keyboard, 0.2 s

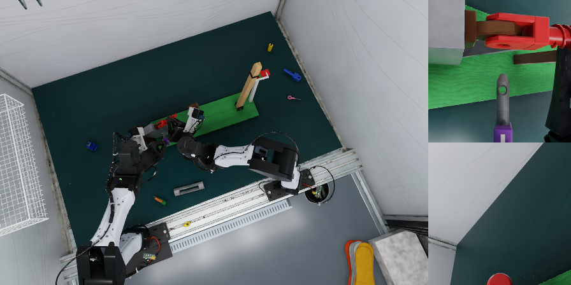R -161 950 329, -57 21 80, 54 82 18, 16. L -188 974 239, 46 61 65, 64 -73 22, 10. Camera 1093, 0 97 25, 100 0 0

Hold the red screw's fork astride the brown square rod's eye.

R> x16 L> a2 w5 x10
